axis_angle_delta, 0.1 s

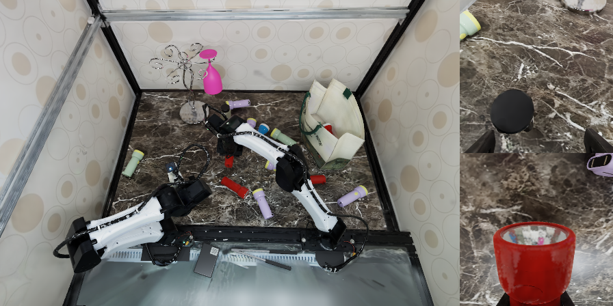R 339 73 65, 17 2 -99, -7 -100 -3, 35. L 182 255 116, 73 24 -64, 36 -93 7, 77. Camera -178 44 985, 49 3 -87, 3 -100 -2

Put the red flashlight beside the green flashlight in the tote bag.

right position: -0.8 -5.0 6.8; rotation: -0.49 -0.68 0.55 2.1; gripper: 0.0
left position: -1.3 1.1 3.7; rotation: 0.60 0.27 0.75 5.8; gripper: 7.8
